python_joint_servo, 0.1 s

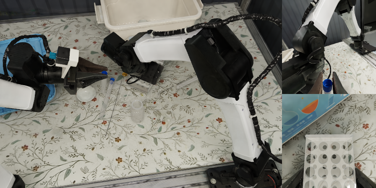R joints 41 124 88 -43 36 72, 393 -90 34, 48 -34 -81, -57 -82 0, 75. L joints -16 100 37 73 80 7, 270 51 202, -13 -99 2, -96 12 -27, 14. Camera -141 8 711, 54 -8 -84, -14 -99 0
right.servo_j([0.709, 2.158, 1.529, -0.752, 0.620, 1.264])
right.gripper.move(0.075)
left.servo_j([-0.287, 1.746, 0.640, 1.268, 1.405, 0.114])
left.gripper.move(0.014)

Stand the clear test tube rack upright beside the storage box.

right.gripper.move(0.091)
left.gripper.move(0.000)
